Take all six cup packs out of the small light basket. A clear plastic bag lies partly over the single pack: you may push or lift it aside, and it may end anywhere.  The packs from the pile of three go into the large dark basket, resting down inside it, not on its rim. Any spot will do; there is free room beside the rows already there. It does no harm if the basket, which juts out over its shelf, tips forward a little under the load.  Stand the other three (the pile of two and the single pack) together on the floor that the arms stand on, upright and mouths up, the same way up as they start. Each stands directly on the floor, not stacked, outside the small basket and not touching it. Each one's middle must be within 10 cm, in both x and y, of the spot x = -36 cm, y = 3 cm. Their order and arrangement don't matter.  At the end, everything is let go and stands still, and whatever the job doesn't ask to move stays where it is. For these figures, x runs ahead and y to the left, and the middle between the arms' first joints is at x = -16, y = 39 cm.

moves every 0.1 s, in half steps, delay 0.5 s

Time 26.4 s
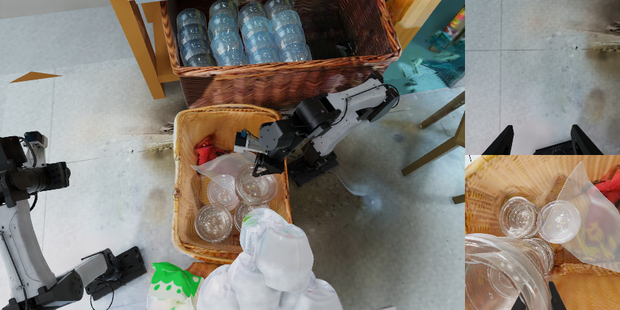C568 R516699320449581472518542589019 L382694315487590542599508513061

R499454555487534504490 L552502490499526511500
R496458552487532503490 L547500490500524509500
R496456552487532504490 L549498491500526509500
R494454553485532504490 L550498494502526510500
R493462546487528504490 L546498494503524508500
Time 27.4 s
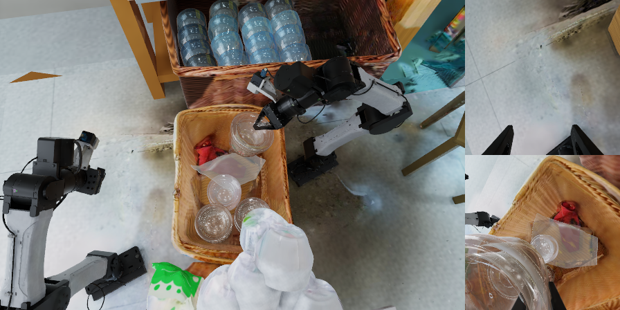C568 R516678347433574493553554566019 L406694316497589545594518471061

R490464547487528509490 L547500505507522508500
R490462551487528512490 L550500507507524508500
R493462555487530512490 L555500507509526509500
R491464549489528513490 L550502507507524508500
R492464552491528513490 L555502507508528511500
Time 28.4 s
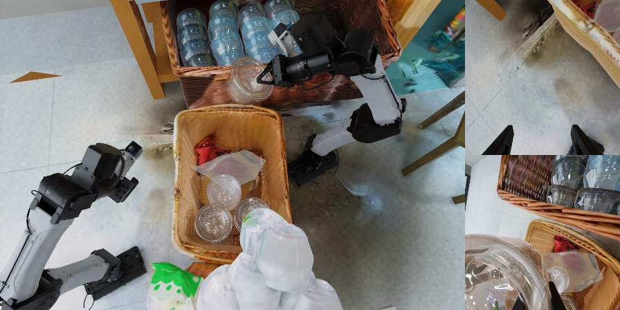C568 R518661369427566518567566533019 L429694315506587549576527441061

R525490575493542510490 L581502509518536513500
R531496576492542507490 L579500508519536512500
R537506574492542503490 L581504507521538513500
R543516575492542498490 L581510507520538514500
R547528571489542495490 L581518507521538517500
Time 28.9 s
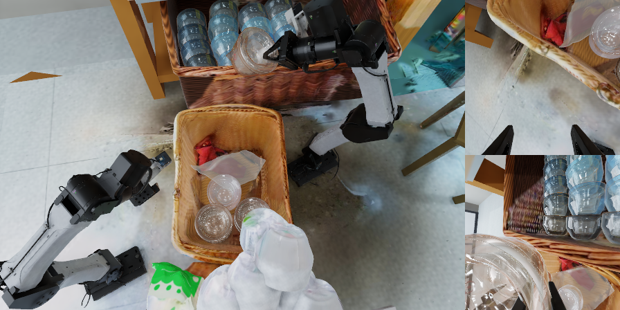C568 R524653384429560538568572512019 L446696314513586550555536425061

R548536569488540492490 L580526506519538521500
R549546567486540488490 L576534504520538523500
R551550568486540488490 L573538505520538523500
R553548569484540487490 L572544504521538524500
R555546570486540488490 L571546506521540524500
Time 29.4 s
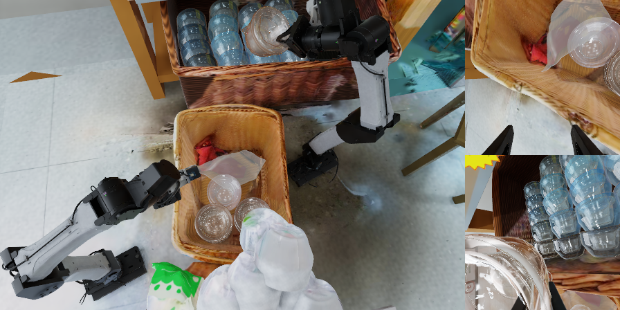C568 R534654397443561555568573489019 L462699313519582553532546417061

R555544572486542488490 L568550507521540524500
R558544572487542489490 L567550509523540525500
R560542572487544489490 L557546511522536522500
R562542573489544490490 L552542512521534521500
R564540572490546493490 L539532515519528516500
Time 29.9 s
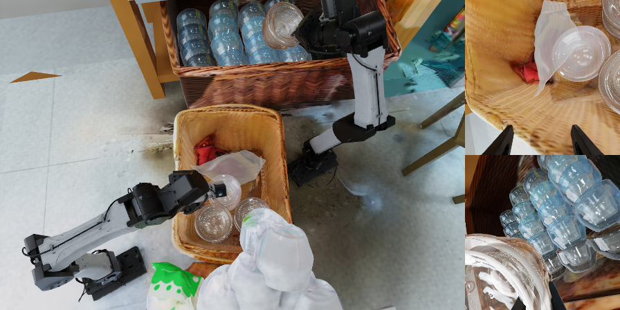C568 R546662408465571561568565465019 L476708312521581555502556417061

R567540572492548494490 L532526516518522513500
R570538571496550496490 L521516511513514509500
R573538568497552496490 L514506507509508504500
R575540564501554498490 L509502504505504503500
R577542561503556499490 L505502503
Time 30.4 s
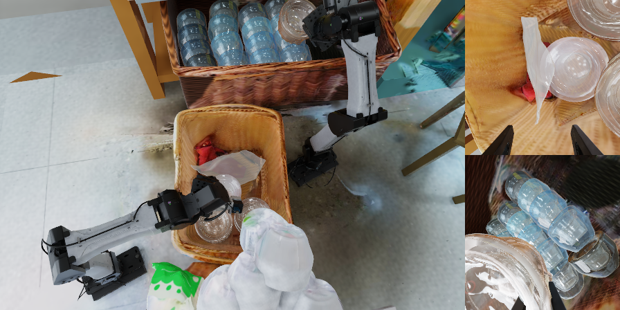C568 R559669419487578561560555442019 L486719313522579558475562425061

R576548558503556499490 L504502502
R575550555505556498490 L504502502
R571560555503554499490 L504502502
R566568551501552498490 L504502502
R559574547500546500490 L504504502
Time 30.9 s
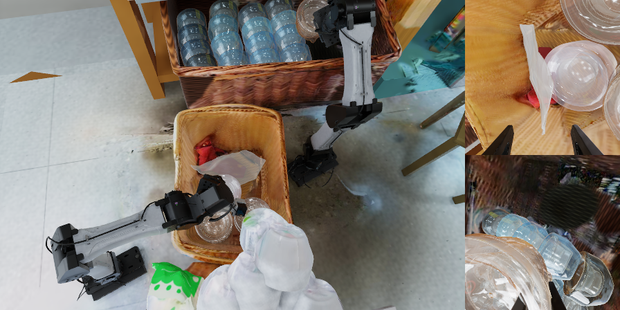C568 R573677428509581558540550423019 L488720314523577560470564429061

R555578543497542501490
R544578538496534503490
R537570534496526503490
R528564530496520503490
R520544523499514502490
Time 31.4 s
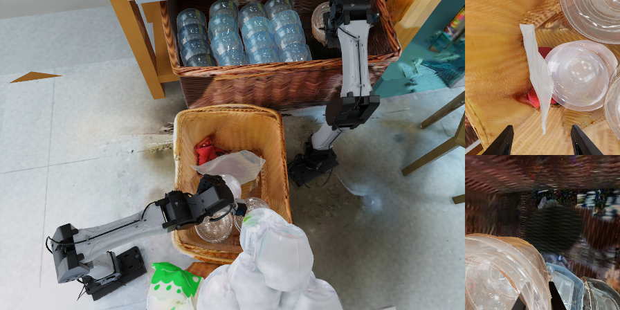C568 R585688434526583550515547413019 L489721314522577560469564430061

R515540519499510502490
R514540516496508503490
R513542515496506504490
R511540514496506504490
R506542514495504506490
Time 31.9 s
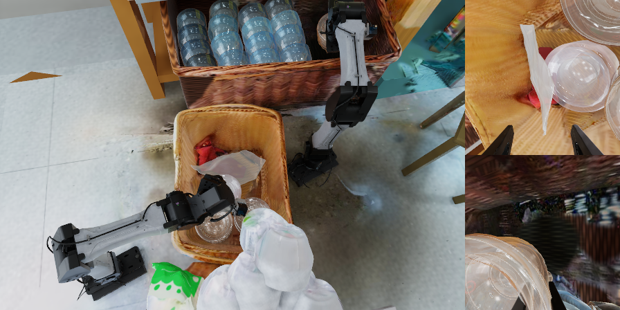C568 R591700437531586542502543410019 L489721315523576561469565430061

R504542513493504505490
R505542512493504505490
R505542512493504505490
R504536509495502506490
R504530511496502504490
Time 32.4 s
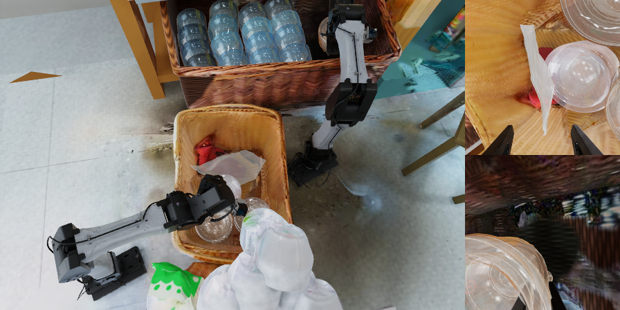C568 R592704438531586540499542409019 L489721315523576561469565430061

R502526510
R500524509
R503524508
R503524508
R501524507
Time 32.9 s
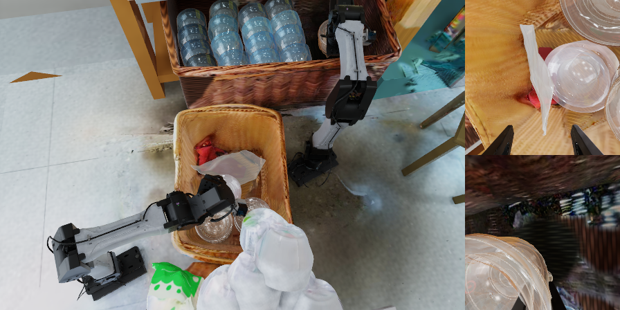C568 R593707438530588538498540408019 L489721315522576561469565430061

R503524508
R503524508
R501524507
R503524508
R503524508
R503524508
R503524508
R503542508490502502490 L503514513
R501558507481500502490 L508530524
R500546504484500501490 L509528522
R501536503487500500490 L511528528
R501526498489500499490 L511520528
R500524496489500499490 L513518529
R500522496491500500490 L510514521
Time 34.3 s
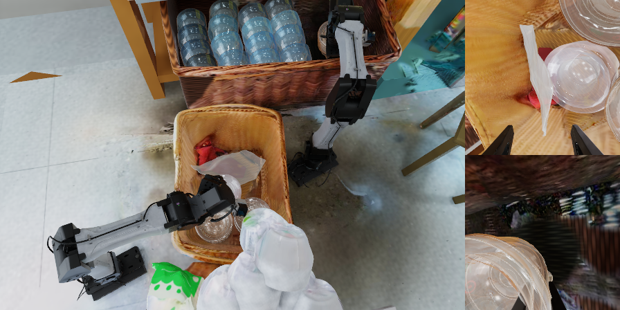C568 R593711439529589534497536407019 L490723315522576561468564431061

R501520494491500500490 L509512518499502497500
R501516494491500500490 L508510515
R501516494491498500490 L507514517
R501518494491498500490 L505516516
R499516493492498498490 L505516516
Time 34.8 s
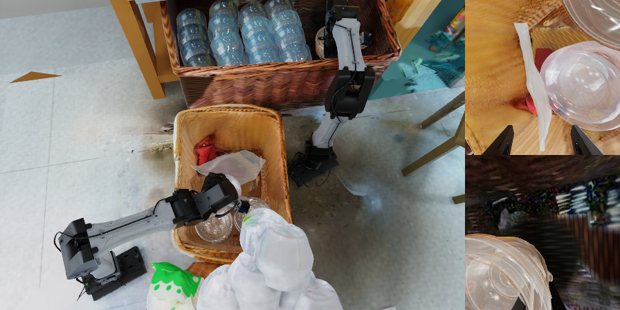C568 R593716440529591529497531405019 L491728319521576561467564431061

R500516491491500500490 L505514516
R502516492491500500490 L506510514
R501514494494500499490 L504506511
R499510493494500499490 L501502507
R500508491 L501500507
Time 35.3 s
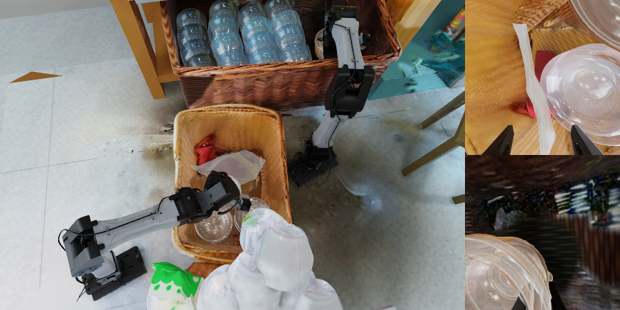C568 R593717440529592528498529404019 L492731321521576561467565431061

R502508492 L499500506
R502508492 L499500506
R500508491 L500500504
R500508491 L500502504
R502508492 L500502504
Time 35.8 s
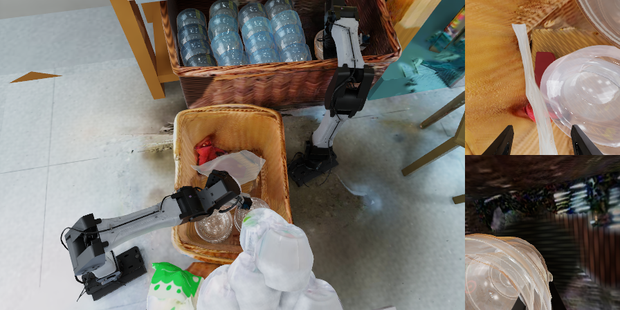C568 R593718440529592527498528404019 L493732322522576561467565432061

R500508491 L500500504
R500508491 L500502504
R500508491 L500502504
R500508491 L499502506
R502508492 L500502504
R501506494 L500502504
R500504496 L498502504
R501504498 L498502504
R502504496 L498502504
R502504496 L500500504
R501504498 L500500504
R501504498 L500498504
R501504498 L500498504
R502504496 L500498504
R502504496 L500498504
R502504496 L500498504
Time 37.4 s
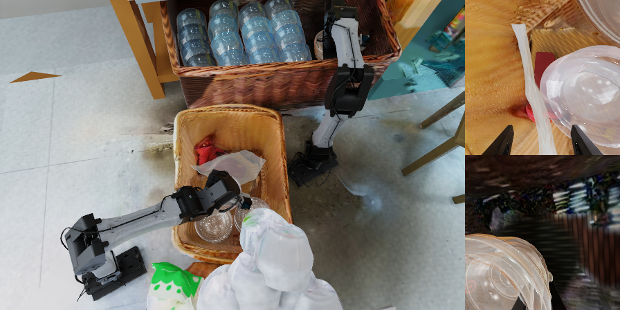C568 R593718440529592526498528404019 L493732322522576561467565431061

R501502498
hold
hold
hold
hold
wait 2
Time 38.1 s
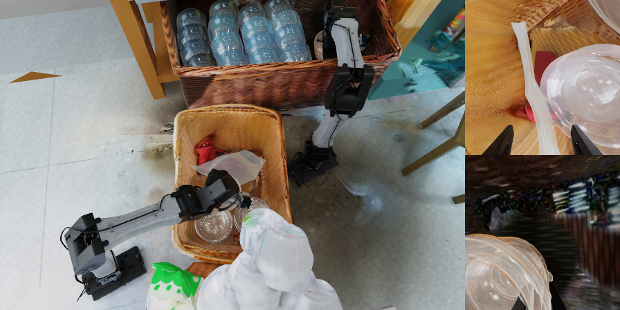C568 R593719440529592526498527404019 L492733323522576561467564431061

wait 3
R502498501501500498540 L502498501501500498460
R502498501501500498540 L502498501501500498460
R500498500500500500533 L502498501501500498460
L500498500500500500478
L500500500500500500484
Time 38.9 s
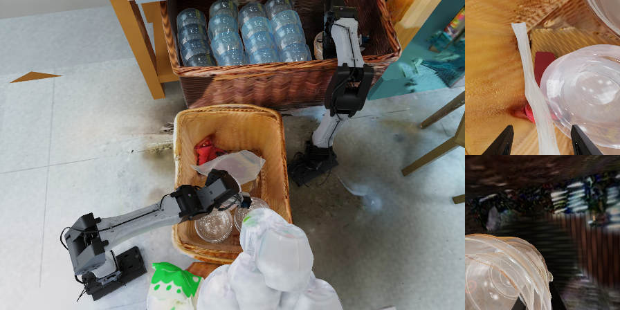C568 R593719440529593525498526404019 L492733323522577560467564431061

L500500500500500500487
L500500500500500500488
L500500500500500500488
L500498500
R499460502513500500500 L492454498512510499490
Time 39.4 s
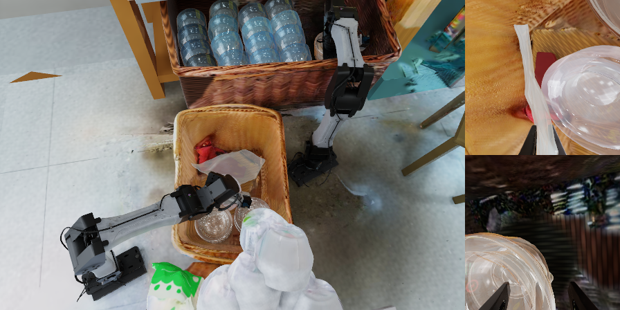C568 R594719440529592525498526404060 L493732323522576561468565431013

R498422504528498498500 L485406499524520496490
R484390496530484493500 L475362501530522484490
R471368486530470488500 L469334504534520472490
R461386480522462487500 L465352507527516469490
R460418478511462487500 L469386504520512470490
R462448477502464487500 L473414500513512473490
R473466482498472490500 L482444496507510481490
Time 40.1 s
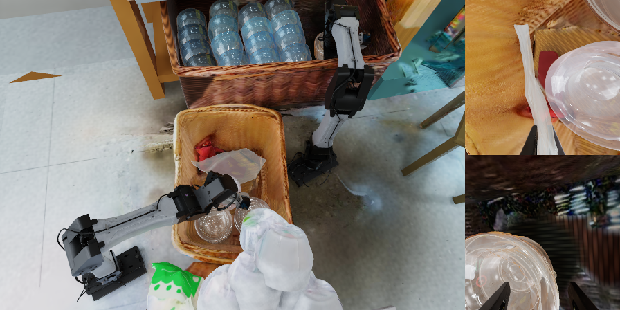C568 R594713440530590531499533406060 L492724323528572564464569438012

R469464482501472489500 L470446496507510477490
R463454479504470491500 L454442497508510470490
R457446479507466490500 L441436497509512464490
R458440477510464489500 L437446509506510470490
R458442477510464489500 L441468520503510477490
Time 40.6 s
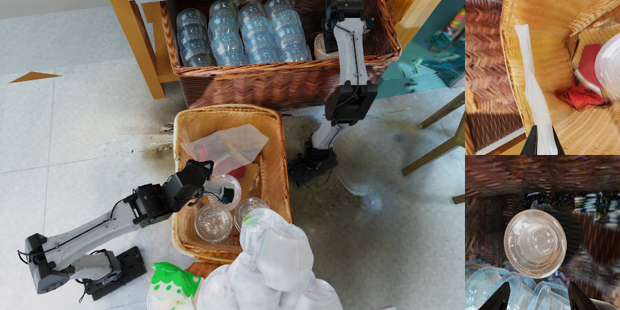C568 R586697437527585544522540411060 L485700326544555571476583450012

R458446477508464488500 L442494527499508484490
R458446477508464488500 L441506529497504496490
R460448478510464489500 L444498528496502503490
R462448479510464489500 L444486528499500506490
R459446475513464488500 L435480519497498510490
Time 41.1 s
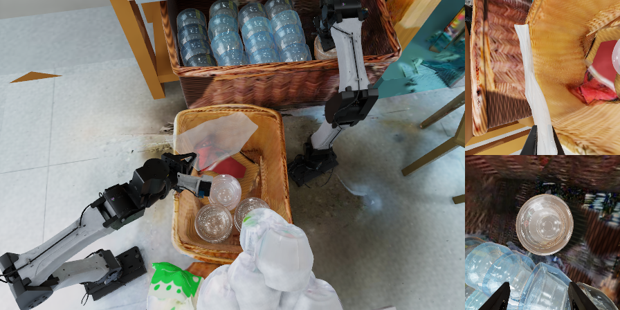C568 R578689435522583551541539418060 L471691330552545572489588453012

R457444474513462488500 L429478512497496510490
R458448472513464488500 L427484504494496513490
R454444466514460489500 L425488494492494512490
R446442460515456487500 L422486486491492509490
R459452466513466491500 L443486485495494506490
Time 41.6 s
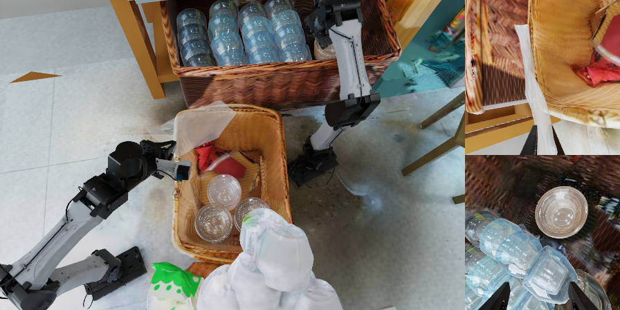C568 R569681432515580558561538431060 L456692339547548574491586450012

R466458465513470493500 L436486486496490507490
R472464466511472492500 L428488487496488507490
R465464462513470493500 L414490488496484507490
R456458454514464494500 L413494490496482507490
R452456445517460493500 L420502489495484506490
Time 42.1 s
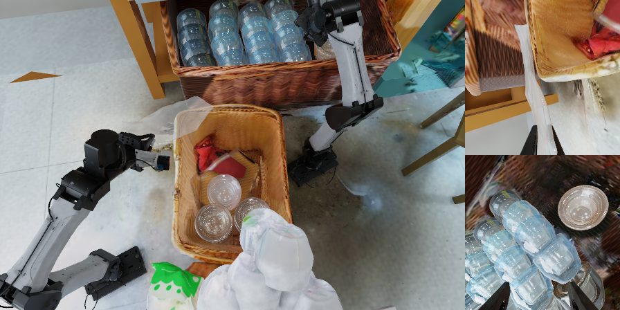C568 R558672426503576565579538452060 L441691341538555574489583445012

R449456437519456494500 L427516495495484506490
R450458435519456494500 L429524503495482506490
R457464443517460497500 L434538507495482506490
R462468452516466499500 L436552513493482505490
R465472458516470499500 L435556519495482506490
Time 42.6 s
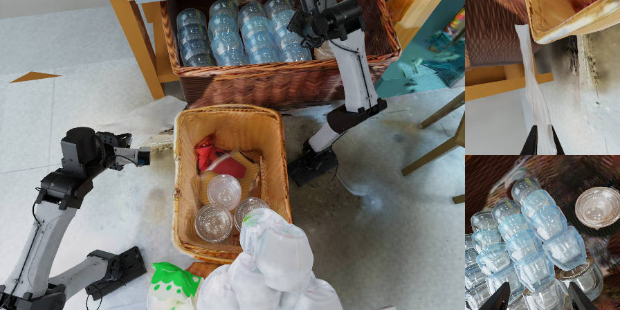C568 R549667418493573568589535472060 L423691342525559577492580441012

R466474456515470501500 L437556524499480506490
R466476456515470501500 L437558527501480507490
R470478458513472502500 L440558526504480506490
R463480448513466502500 L440556526505480507490
R456484440513462502500 L443556525507480508490
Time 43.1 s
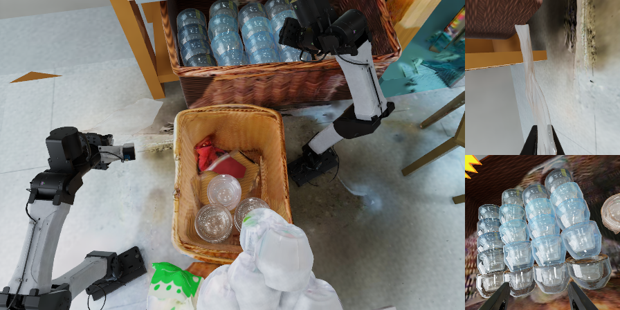C568 R539661406476568569595533500060 L408698345511564576498577436012

R458490437510462503500 L446562522512482508490
R466496443507466504500 L449566521514484507490
R472498453505472503500 L453566519517486506490
R467504445504468502500 L459560520523488507490
R461510436502464501500 L465558521528490507490
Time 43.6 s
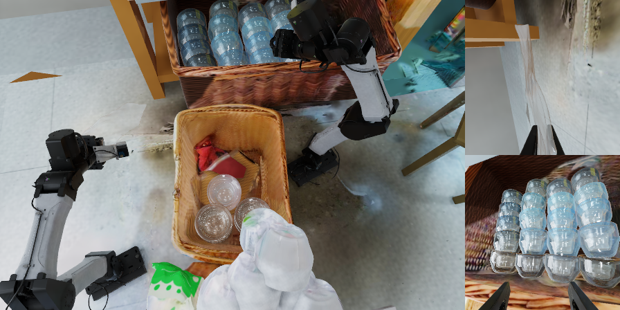C568 R531659395461564566592530525060 L396712349499565576504576435012

R462520428498462499500 L466558523530490508490
R465522427497462501500 L464556527532488507490
R471528428495464502500 L460548527532488507490
R472532426493464501500 L456544525532486507490
R472534426490464502500 L453538523532486507490
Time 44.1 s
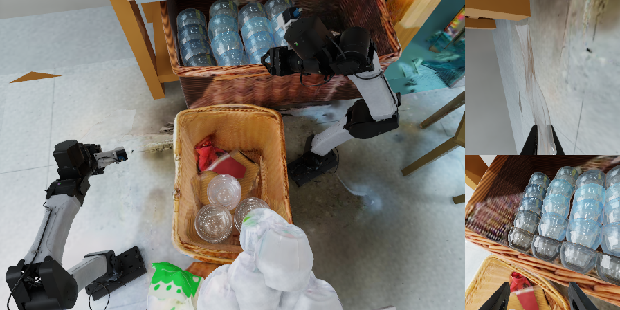C568 R524660382447565555583528548060 L387729349490562578508579439012

R471536423487464503500 L454536520532486507490
R474542422486466502500 L457538514530486506490
R476544419483466503500 L460536509530488508490
R478544420483466503500 L466546501524488505490
R478546420481468502500 L472560493518490504490
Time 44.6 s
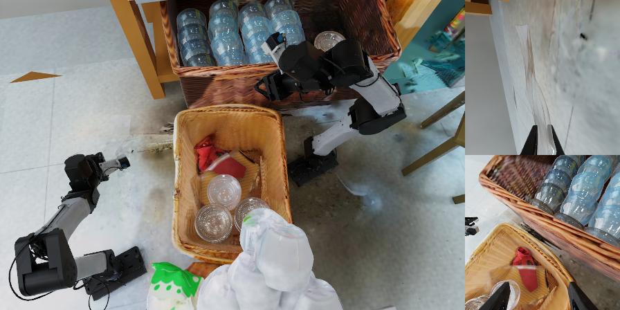C568 R520668367440570539570522568060 L380748351483555582510584446012

R480546419481468502500 L483544489511492501490
R480548419481468502500 L492528485504494500490
R481548417481468502500 L498518481
R479546416481468502500 L500516482495496497490
R480546414482466504500 L499516484495496497490
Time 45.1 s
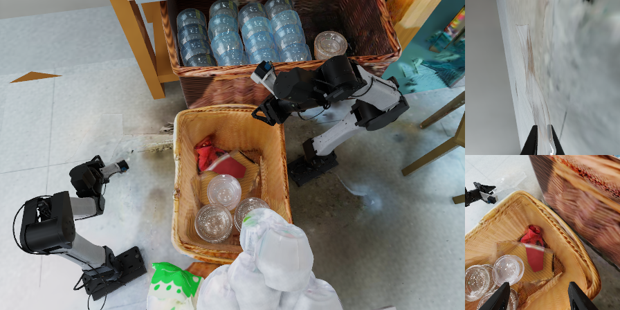C568 R518680353439576521555521581060 L373759354475541588510591460011

R480546414482466504500 L499516484495496497490
R481546412482466504500 L499516484495496497490
R479544411482466504500 L499516484495496497490
R481542412482466504500 L499516484495496497490
R482544411482466504500 L499516484495496497490
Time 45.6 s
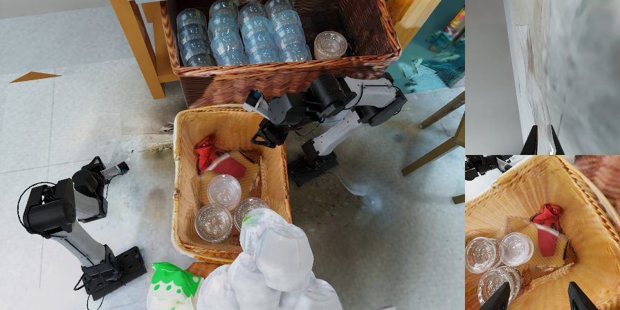C568 R517692340442582505539523589060 L372761354474538589509593463011

R483544409480466504500 L500516487495498497490
R483548409480466504500 L501514489495498497490
R485550410481466502500 L502514492496498496490
R487548415482466504500 L502514492496498496490
R487530431484474505500 L502514492496500496490
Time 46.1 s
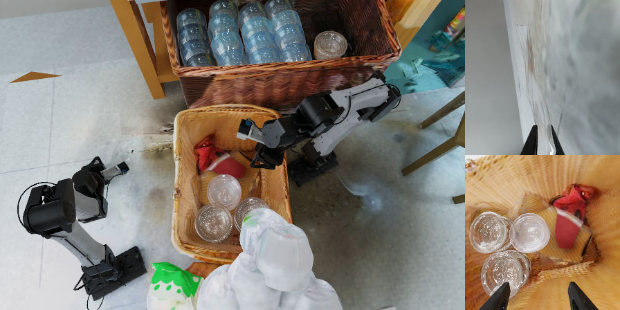C568 R516704326447584490523526594060 L372761353473538589509593463011

R490526444484478505500 L502514492496500496490
R491522451486480506500 L504514493496500496490
R494528454487482504500 L504514493495500497490
R496526458488482505500 L503514495493500496490
R495520462488484505500 L504514496493500496490
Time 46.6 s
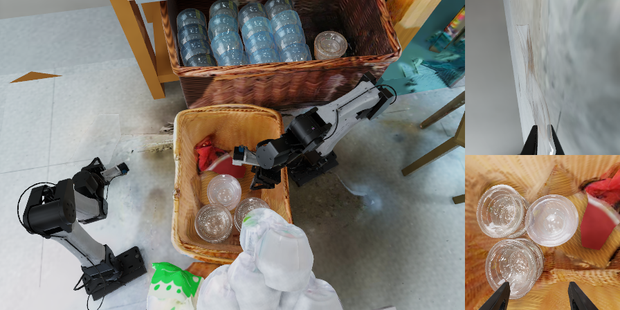C568 R516716314453585477507530595060 L372761353473538589509593463011

R495514466488486505500 L504514496496500496490
R496512469488488505500 L503514495495500497490
R497512470489488504500 L503514495495500497490
R499514470489488504500 L503514495495500497490
R499512470489488504500 L504514496496500496490
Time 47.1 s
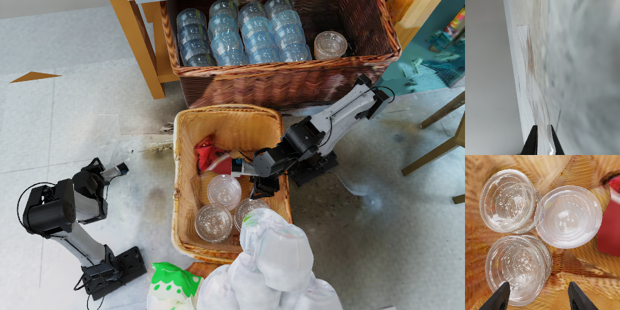C568 R516722310455585471500532595060 L371761353473538589509593463011

R500508473491490504500 L504514496495500497490
R498502477491490504500 L503514495495500497490
R497500479491492504500 L503514495495500497490
R498500481492494503500 L503514495495500497490
R499500484492494503500 L504514496496500496490
